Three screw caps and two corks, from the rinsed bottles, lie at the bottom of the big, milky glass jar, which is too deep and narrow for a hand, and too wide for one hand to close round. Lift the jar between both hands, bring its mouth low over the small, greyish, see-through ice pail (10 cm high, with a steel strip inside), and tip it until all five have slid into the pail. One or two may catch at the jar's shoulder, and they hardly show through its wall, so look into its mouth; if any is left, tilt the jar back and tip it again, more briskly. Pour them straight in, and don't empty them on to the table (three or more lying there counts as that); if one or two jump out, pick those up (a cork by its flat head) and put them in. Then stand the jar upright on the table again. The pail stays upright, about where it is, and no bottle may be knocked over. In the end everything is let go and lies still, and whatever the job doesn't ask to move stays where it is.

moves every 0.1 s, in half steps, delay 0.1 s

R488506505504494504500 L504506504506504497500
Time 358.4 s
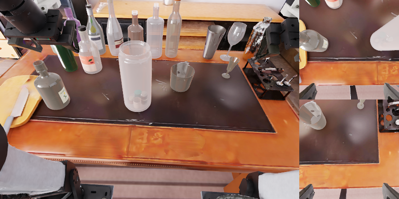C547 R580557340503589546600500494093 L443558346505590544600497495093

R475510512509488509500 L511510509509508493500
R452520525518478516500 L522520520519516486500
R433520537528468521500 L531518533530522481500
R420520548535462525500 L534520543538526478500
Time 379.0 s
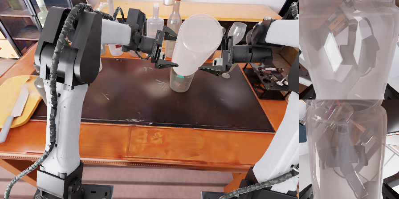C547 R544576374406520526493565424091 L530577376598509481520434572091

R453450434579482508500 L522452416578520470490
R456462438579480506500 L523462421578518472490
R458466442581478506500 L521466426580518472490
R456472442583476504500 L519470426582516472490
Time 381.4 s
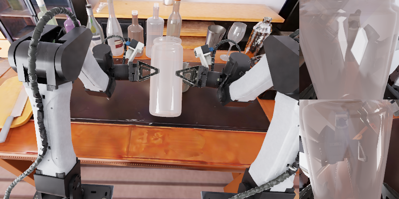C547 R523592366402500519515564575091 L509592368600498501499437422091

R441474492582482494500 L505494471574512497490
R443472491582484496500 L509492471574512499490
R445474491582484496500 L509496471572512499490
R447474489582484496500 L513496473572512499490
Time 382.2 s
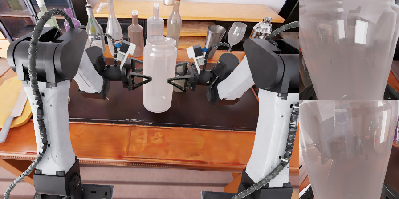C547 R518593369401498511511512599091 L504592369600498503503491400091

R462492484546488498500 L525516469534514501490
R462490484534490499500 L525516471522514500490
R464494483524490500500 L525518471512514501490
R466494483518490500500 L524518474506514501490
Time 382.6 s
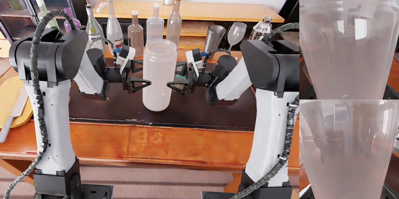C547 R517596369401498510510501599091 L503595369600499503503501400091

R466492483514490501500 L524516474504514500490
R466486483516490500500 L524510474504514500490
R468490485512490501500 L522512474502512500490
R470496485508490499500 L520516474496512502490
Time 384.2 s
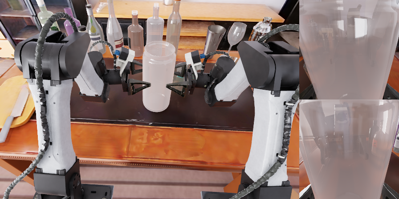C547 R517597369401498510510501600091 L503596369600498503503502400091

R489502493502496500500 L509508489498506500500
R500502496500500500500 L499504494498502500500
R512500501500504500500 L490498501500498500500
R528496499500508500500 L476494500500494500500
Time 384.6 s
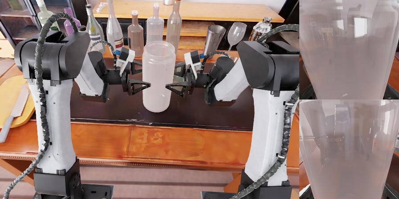C547 R517597369400498509509501600093 L503597369600498503503501400092

R544490500500512500500 L462490502500490500500
R568480497500516500500 L450484499500486500500
R586466496502522500500 L440476500502484500500
R568458493506516499500 L454478498502488500500
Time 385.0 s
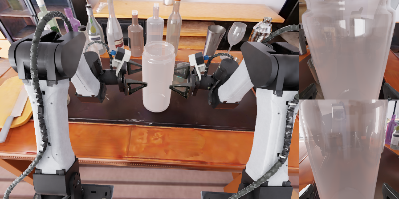C547 R524599369401499517517504599093 L497595370600499508508501400092

R562452492508516499500 L464482499502490500500
R553456491506514499500 L472486497500492498500
R555464489502514500500 L473486495498492498500
R553466491502514500500 L472486497498492498500
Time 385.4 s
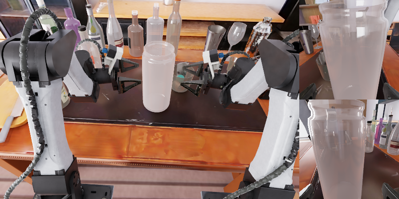C547 R533594369403499525525501597093 L492594370599498512512502401092

R537472492502510500500 L480488496498494500500
R527474489502508500500 L483488496
R525476490502506500500 L485488495500494500500
R527476489502506500500 L484494498500494500500
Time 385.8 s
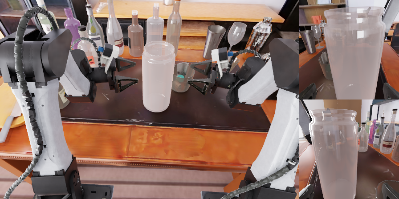C547 R538592369404499529529501596093 L491592370599498513513503401092

R527476491502508500500 L484498498498494498500
R525474490502506500500 L484498500498494498500
R523474490504506500500 L486496497498494498500
R525474492502506500500 L486500497496494498500
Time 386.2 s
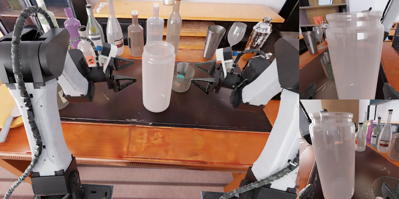C547 R541591369405499531531502595093 L489591370599498515515503401092

R521476490504506500500 L488500497496494498500
R515478491 L490500497
R509478489 L492500499
R505480489 L492498499
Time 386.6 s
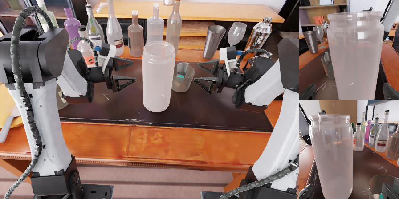C547 R543591370406499533533502594093 L489591370599498515515502401092

R505480489 L492498499
R507480491 L492498499
R507480491 L492498499
R507480491 L492498499
R507480491 L492498501
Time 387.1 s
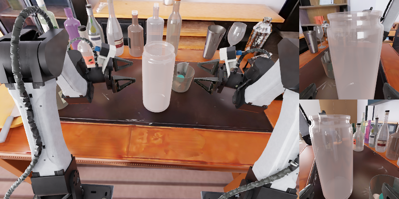C547 R543591369406498533533502594093 L488592370599498516516501401092

R507480491 L496496500
R505484491 L498496502
R504490496 L498496502
L498494502
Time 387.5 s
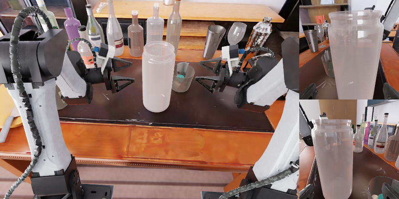C547 R544588368406498534534499594093 L488592370599498516516501401092

L500496502
L498494502
L498496502
L500496502
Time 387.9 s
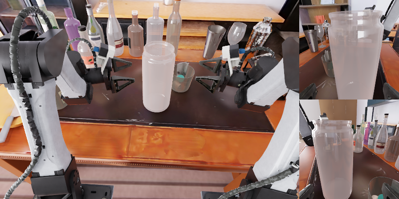C547 R544588368406498534534500594093 L488592370599498516516500401092

L500496502
L498496502
L498496502
L500496502
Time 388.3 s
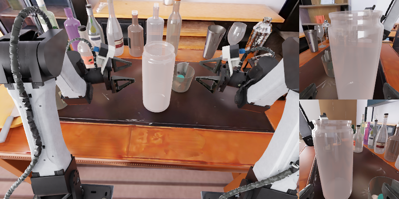C547 R544588368406498534534500594093 L488592370599498516516500401092

L500494502
L500496502
L498496502
L498496502
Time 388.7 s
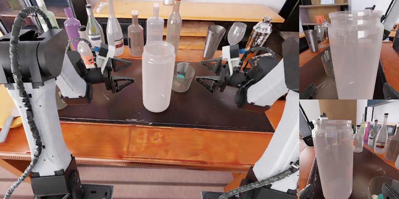C547 R544588368406498534534500594093 L488592370599498516516500401092

L500496502
L500496502
L500496502
L500496502
L498494502
L498496502
L500496502
L500496502
L500496502
L500496502
L500496502
done
